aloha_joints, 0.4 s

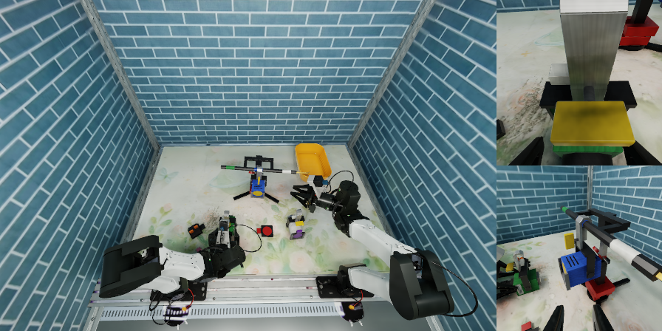R joints 7 67 27 30 -57 -9, 292 -131 210, 44 89 -11, 90 -45 0, 27. L joints -72 76 12 13 -57 -46, 201 140 45, 90 -7 -43, -8 -100 -1, 73. Camera -127 61 877, 64 -2 -77, -2 -100 1
[-1.252, 1.325, 0.202, 0.228, -0.991, -0.796, 0.80, 0.115, 1.176, 0.471, 0.529, -0.987, -0.160, 0.29]

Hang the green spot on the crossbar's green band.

[-1.217, 1.375, 0.188, 0.352, -0.971, -0.746, 0.81, 0.115, 1.176, 0.471, 0.529, -0.987, -0.160, 0.29]
